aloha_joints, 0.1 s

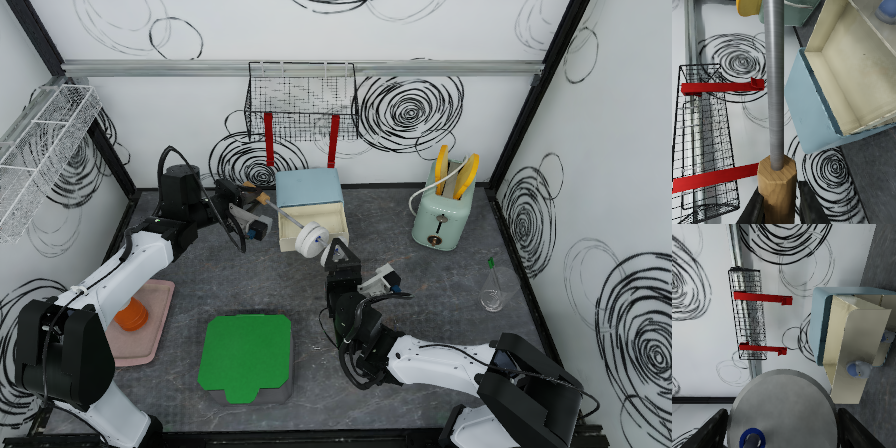R joints 54 81 34 47 47 91, 320 -67 240, 99 13 1, 1 1 -100, 74. L joints -13 97 77 -5 30 103, 466 109 267, 66 -67 -34, -24 25 -94, 22. Camera -132 -48 895, 63 -2 -77, -2 -100 1
[-0.220, 1.685, 1.345, -0.080, 0.516, 1.790, 0.25, 0.949, 1.409, 0.598, 0.821, 0.821, 1.584, 0.82]

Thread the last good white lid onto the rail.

[-0.221, 1.685, 1.345, -0.080, 0.515, 1.788, 0.00, 0.945, 1.433, 0.615, 0.830, 0.817, 1.583, 0.67]
